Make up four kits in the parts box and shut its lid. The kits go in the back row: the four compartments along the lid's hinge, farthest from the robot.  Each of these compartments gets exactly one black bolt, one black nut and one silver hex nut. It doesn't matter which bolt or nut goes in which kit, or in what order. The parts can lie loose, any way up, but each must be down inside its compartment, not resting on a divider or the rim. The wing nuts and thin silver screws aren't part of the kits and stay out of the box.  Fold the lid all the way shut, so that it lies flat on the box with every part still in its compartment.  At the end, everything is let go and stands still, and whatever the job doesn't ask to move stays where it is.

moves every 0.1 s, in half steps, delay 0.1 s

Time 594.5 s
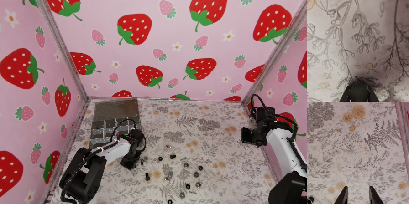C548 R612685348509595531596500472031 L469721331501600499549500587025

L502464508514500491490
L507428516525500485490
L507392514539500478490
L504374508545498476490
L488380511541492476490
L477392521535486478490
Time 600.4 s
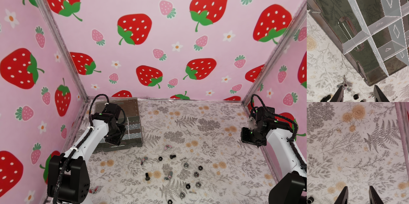C548 R612685348509595531596500472031 L456694352512597519539478590044

L615492395530590505500
L615496393530594507500
L613498391530598507500
L598526406521590513500
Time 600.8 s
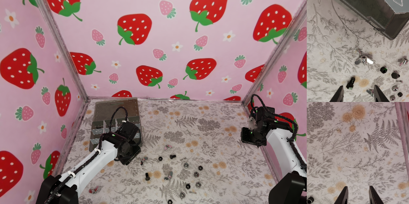C548 R612685348509595531596500472031 L475696330519596519577473558044

L583552420511580520500
L556568451503558522500
L541574470497544524500
L522572493493524522500
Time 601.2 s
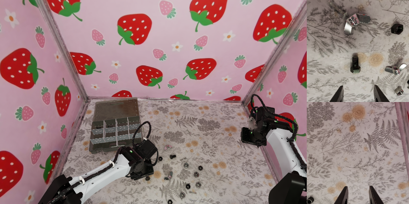C548 R612685348509595531596500472031 L488706314516598510596482521044

L512570505491514522500
L509556512493506518500
L513540517497504512500
L517518519502504506500
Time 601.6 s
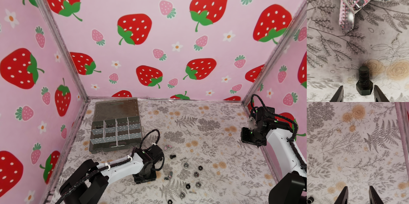C548 R612685348509595531596500472031 L488720312503600498599497516044

L517506519504504504500
L515498517506502502500
L513498515508502500500
L511498514508502500500
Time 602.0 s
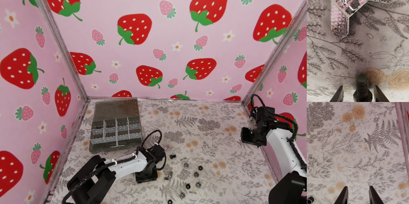C548 R612685348509595531596500472031 L488722313500600496599500515044

L511498514508502500500
L511498512506502500500
L509498512506502500500
L509498512506502500500
L506498510
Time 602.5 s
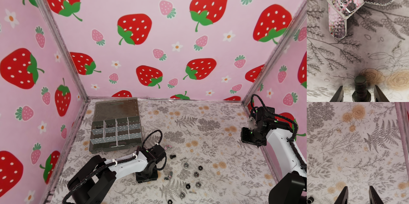C548 R612685348509595531596500472031 L489722313500600497599500514044

L506498508
L504498504
hold
hold
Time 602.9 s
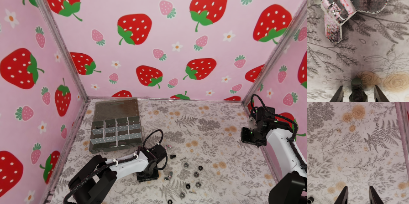C548 R612685348509595531596500472031 L489722314500600499599500514044

hold
L500498500500500500460
L500498500500500500460
L500498500500500498476
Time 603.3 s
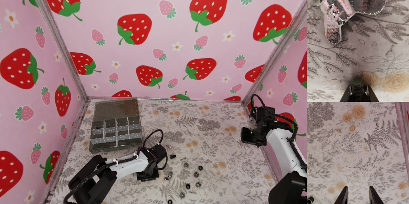C548 R612685348509595531596500472031 L490722315500600500599500514024

L500498498500500498477
L500498498500500498477
L506462504509500488490
L512426509519500477490
L508394510527498469490
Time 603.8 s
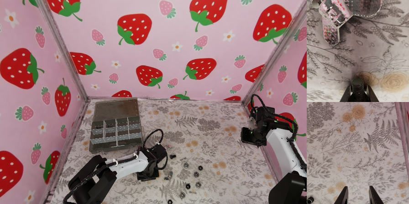C548 R612685348509595531596500472031 L490720315502600502599497514024

L500382508528496465490
L479396521523480469490
L462412536515466473490
L439462571495440484490
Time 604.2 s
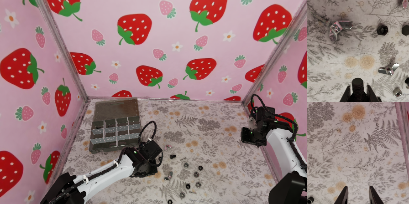C548 R612685348509595531596500472031 L491702319520596519596477515024

L430500593480422491490
L427504625475408489490
L428496641477400487490
L426480649483400483490
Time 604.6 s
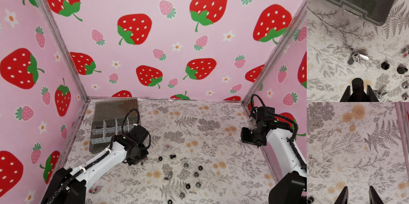C548 R612685348509595531596500472031 L479700336516597520581476553024

L424472649487400481490
L422474646487404483490
L420480642485408483490
L422482638485412483490
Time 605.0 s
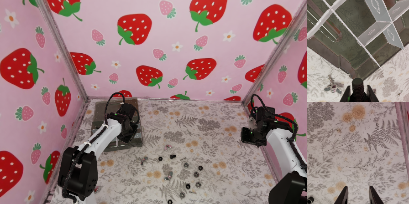C548 R612685348509595531596500472031 L467696364512596524543473586024

L422486632485416483490
L431496607485426485490
L440506587485436487490
L458532546480452491490
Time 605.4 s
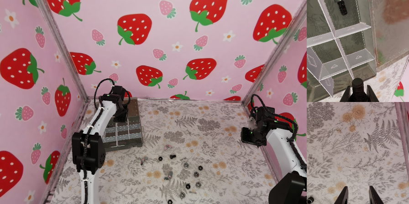C548 R612685348509595531596500472031 L455693390509595529504471596024

L471550523478464493490
L482576497472478497490
L489590486470486499490
L491588482472492501490
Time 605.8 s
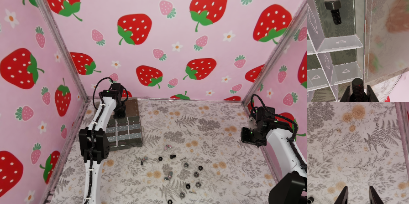C548 R612685348509595531596500472031 L451701397507597523488478597024

L491580484476494501490
L491556486480494501490
L492536490486494501490
L492516492490494500490
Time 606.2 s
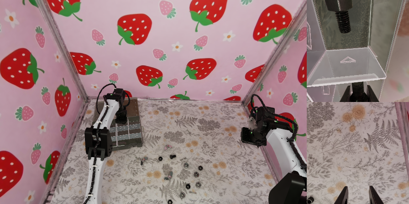C548 R612685348509595531596500472031 L451713396506599513487488598024

L491508486492496500490
L491504488492496500490
L491506486492496500490
L491506488492496500490
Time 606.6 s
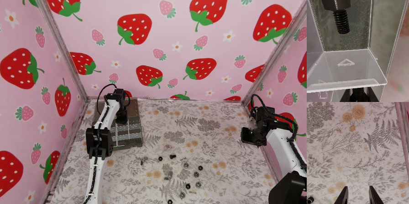C548 R612685348509595531596500472031 L451714396506599512486489598024

L491508488492496500490
L492508490494496500490
L492506492
L496504494
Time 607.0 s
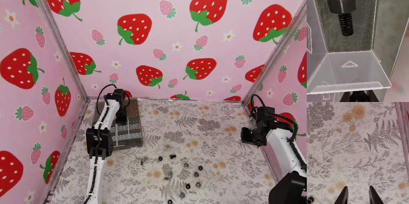C548 R612685348509595531596500472031 L450714395506599510485491599024

L498504494
L500502496
hold
L502494502
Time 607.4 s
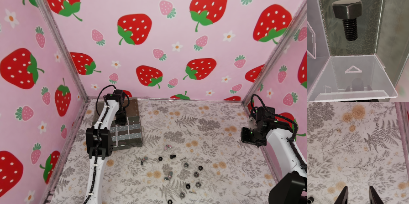C548 R612685348509595531596500472031 L450715395506600508485493599024

L502494502
L502494502
L502494502
L502494502
L502494502
L502496502
L500494502502500498514
L500494502502500498507
L500496502502500498506
L502496502
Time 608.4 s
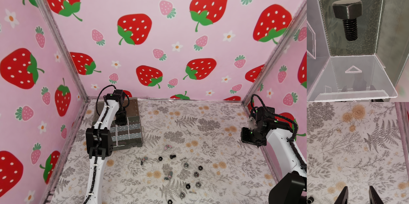C548 R612685348509595531596500472031 L450715395505600508485493599032

L502494502
L502492504
L500490504
L500440508514500499500
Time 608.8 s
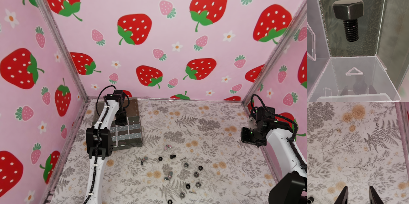C548 R612685348509595531596500472031 L450716394506600508485493599031

L499388512526500497500
L498358508532500497500
L498352506536500496500
L506382494528510501500
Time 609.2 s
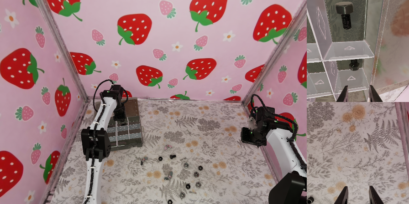C548 R612685348509595531596500472031 L450700395507598519484482597031

L515414483520520503500
L539460474513544511500
L558490461509566520500
L592514448505598530511
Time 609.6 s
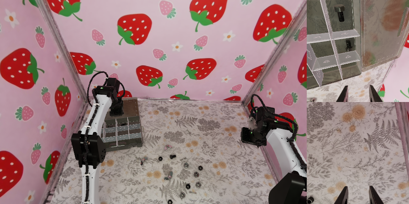C548 R612685348509595531596500472031 L451684391509595529494471596031

L610522441508620536511
L615524439512636540506
L611526437514642539500
L607524437518646539500
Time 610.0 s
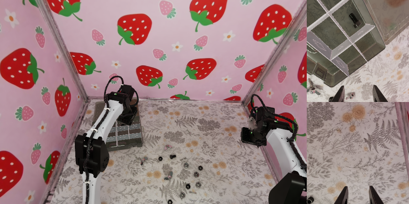C548 R612685348509595531596500472031 L469688378511597523550475583041

L607522439520650537500
L607548437514652535500
L609574437506654536500
L609572435507656534500
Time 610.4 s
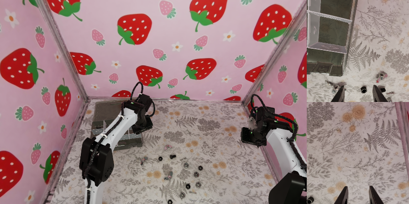C548 R612685348509595531596500472031 L487692365512598518595483525041

L609566433509656532500
L609564431509656530500
L609560431511656528500
L599566438509642526500
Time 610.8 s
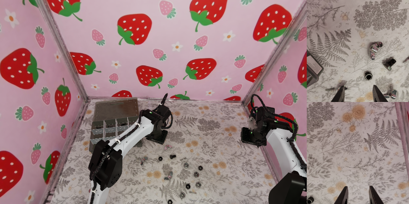C548 R612685348509595531596500472031 L505697352513598512587495451041

L592566446507630522500
L571562467505602518500
L553560478501580514500
L530556491499552512500
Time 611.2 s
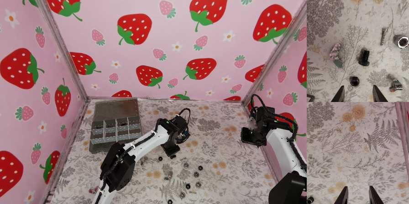C548 R612685348509595531596500472031 L519704342511599507543502410041

L516550497497532512500
L506540502498518510500
L504532504498510508500
L502528502498506506500
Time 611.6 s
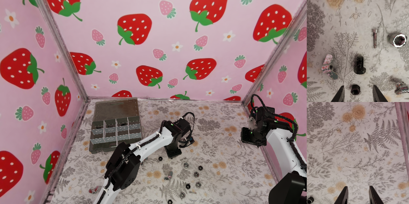C548 R612685348509595531596500472031 L521708342509599506529503404041

L504528502498504506500
L504528502498504506500
L504528502498504506500
L504524502498504504500
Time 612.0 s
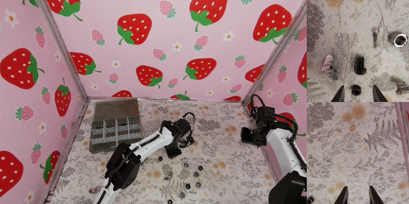C548 R612685348509595531596500472031 L521708342508599506528503404041

L502516500
L504504500
L504498500
L504498500
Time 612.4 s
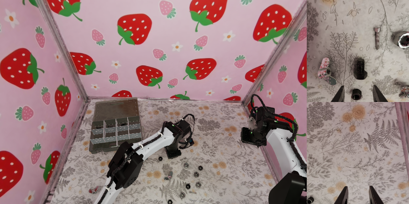C548 R612685348509595531596500472031 L521711342506600505527503404041

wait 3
L500506500
L502512500498500502500
L502526500496500504500
L504540500494498506500
L502550498492498508500
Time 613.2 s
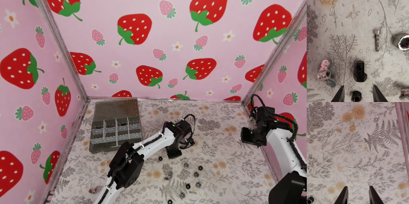C548 R612685348509595531596500472031 L522713342506600504526502404041

L502552498492498508500
L500538498494498506500
L500526498
L500512498
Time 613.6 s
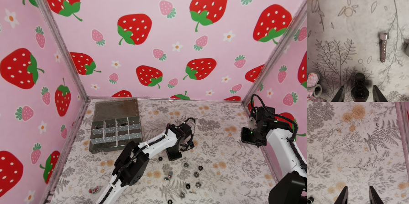C548 R612685348509595531596500472031 L522720342502600501526500403041

L502506500
L500506500
L500506500
L500506500
L500506500
L500506500
L500504498
hold
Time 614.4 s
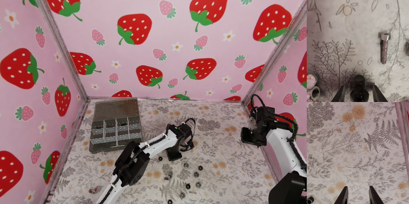C548 R612685348509595531596500472031 L522721342501600500526500404041

hold
hold
L498500498498500502460
L498500500498500502460
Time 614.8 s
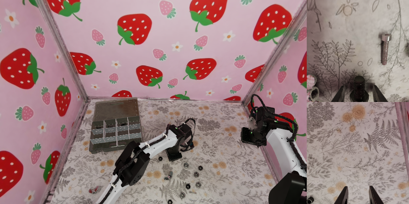C548 R612685348509595531596500472031 L522721342501600500527500404033

L500500500500502500476
L498500500500502500476
L498500498500502500476
L502454502508500492490
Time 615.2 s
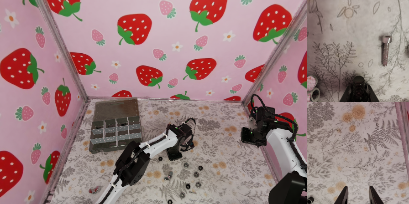C548 R612685348509595531596500472031 L523721342502600500527500404025

L508406508515500483490
L501376512519500479490
L495352518523502473490
L468358535525502475490
L442378549523504479490
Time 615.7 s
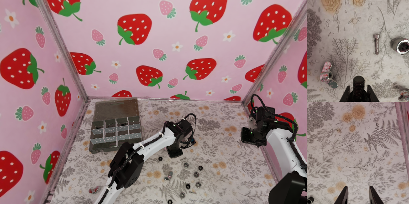C548 R612685348509595531596500472031 L523708343509599507527505404025

L408412582521502485490
L389434605523504487490
L379476617518508491490
L377506622512512493490
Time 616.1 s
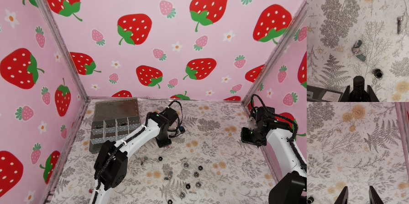C548 R612685348509595531596500472031 L508698355513598515529511405025

L383496623514516491490
L387482625518520489490
L394466629521522487490
L396450631525524485490
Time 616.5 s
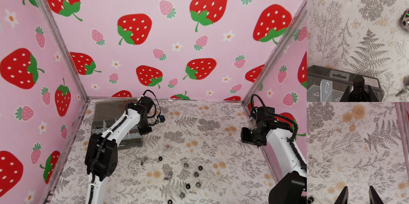C548 R612685348509595531596500472031 L485699374515597519529514405025

L407456614523524487490
L418472594516524489490
L447504558506524494490
L468524539498522494490
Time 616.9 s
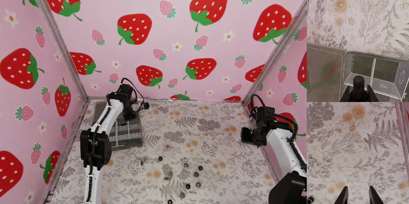C548 R612685348509595531596500472031 L466694394520594529525524406025

L490552510488518495490
L502566502486512495490
L506568496484508495490
L506560498486506497490
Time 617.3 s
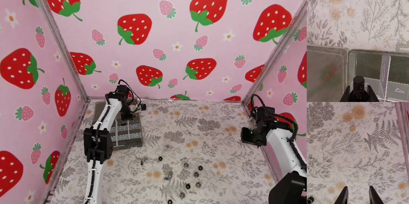C548 R612685348509595531596500472031 L464704397521595522519518404025

L506542500490504494490
L506524502496504494490
L504500502500502494490
L506488504502502494490
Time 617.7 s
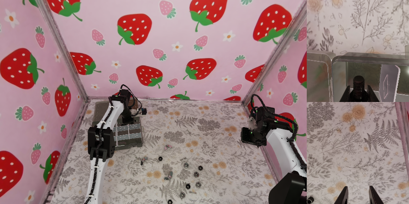C548 R612685348509595531596500472031 L464713396520597515518512402025

L504488504502502494490
L504488504502502494490
L504490504502502494490
L504492502502502494490
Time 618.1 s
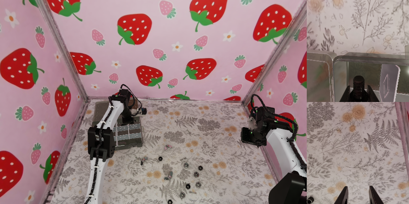C548 R612685348509595531596500472031 L464713396520597516518512402025

L504492502502502494490
L504494502
L500494502
L498496502
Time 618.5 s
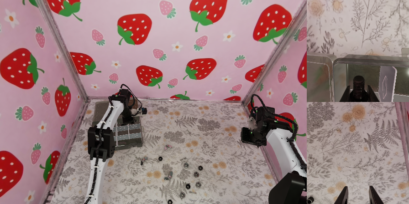C548 R612685348509595531596500472031 L465713396523596515517512402025

L496496504
L498496502
L500496502
L500496502
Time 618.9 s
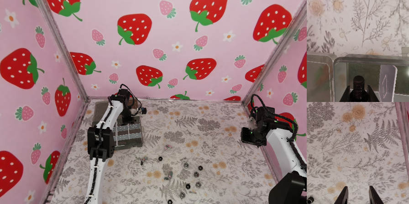C548 R612685348509595531596500472031 L465712397523596516517512402025

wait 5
L500498498500500500514
L500498498500500500507
L500496500500500500506
L500494500
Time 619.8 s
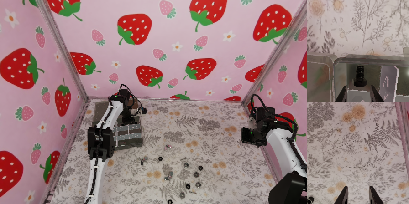C548 R612685348509595531596500472031 L465713397523596516517512402033

L500494500
L500494500
L500494500
L500440504512500497500
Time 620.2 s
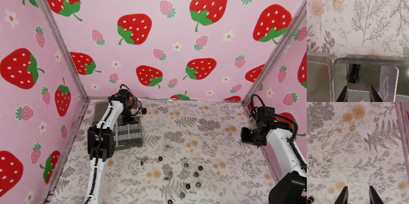C548 R612685348509595531596500472031 L465713397523596516517512402032

L500386508524500497500
L500354502530500495500
L500350496532500495500
L507386472524502497500
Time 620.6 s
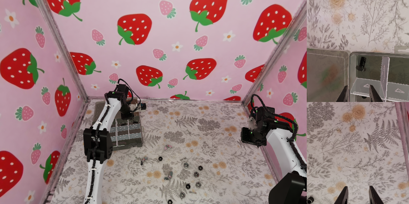C548 R612685348509595531596500472031 L465697397525593526518522404032

L518428455516504499500
L535478426506510504500
L554502410504514506500
L573518385502522508512
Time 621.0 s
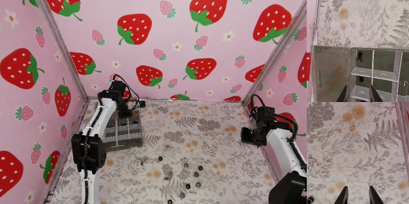C548 R612685348509595531596500472031 L466684387527591531515528405032

L579522374504524510512
L578524368507528512507
L576526369509530512500
L574528369509532514500
